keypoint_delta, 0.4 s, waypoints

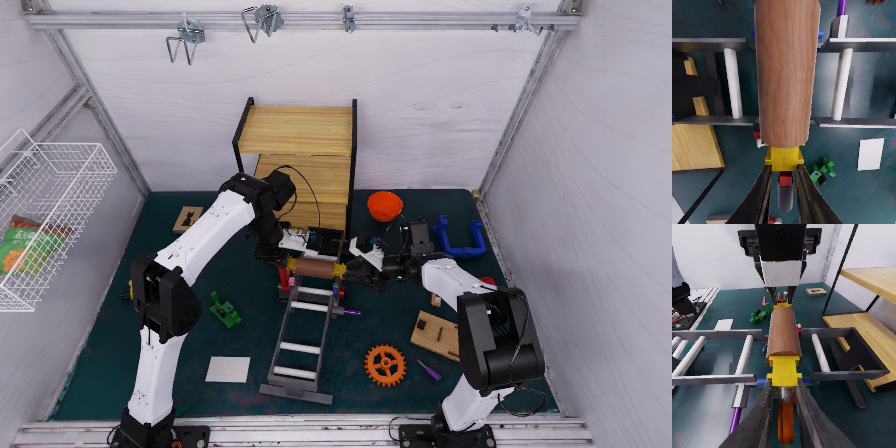R 31 725 478, -91 38 16, 17 1 98, 25. L -129 716 504, 20 98 -1, -16 3 -99, 24. Camera 873, 0 75 66, 100 0 0

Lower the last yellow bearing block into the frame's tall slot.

R499503501505502523496502475 L497507504501498514493501467
